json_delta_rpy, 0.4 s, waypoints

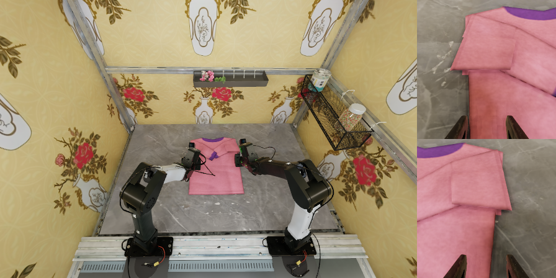R 433 -131 46, 67 15 -73, 15 -99 -6, 40. L 420 137 41, 72 -5 -69, -6 -100 1, 39. Camera -122 50 877, 64 0 -77, -1 -100 0

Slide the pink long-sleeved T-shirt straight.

{"right": {"position": {"x": -8.9, "y": -9.7, "z": 7.2}, "rotation": {"roll": -2.9, "pitch": -5.4, "yaw": -7.7}, "grip": 0.45}, "left": {"position": {"x": 0.4, "y": 11.7, "z": 12.0}, "rotation": {"roll": 1.1, "pitch": -2.8, "yaw": 3.0}, "grip": 0.44}}
